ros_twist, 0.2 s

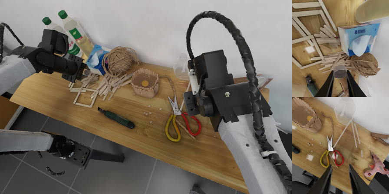R 304 -145 169, 36 21 -91, 52 -85 0, 40. L 325 330 118, 38 0 -92, 91 -15 38, 30. Camera 91 -140 651, 33 29 -90, 35 -92 -17

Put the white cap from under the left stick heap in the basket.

right_twist: {linear: {x: 0.000, y: 0.000, z: 0.000}, angular: {x: 0.00, y: 0.00, z: 0.00}}
right_gripper: {position: 0.038}
left_twist: {linear: {x: -0.002, y: -0.001, z: -0.098}, angular: {x: -0.01, y: 0.35, z: 0.00}}
left_gripper: {position: 0.024}
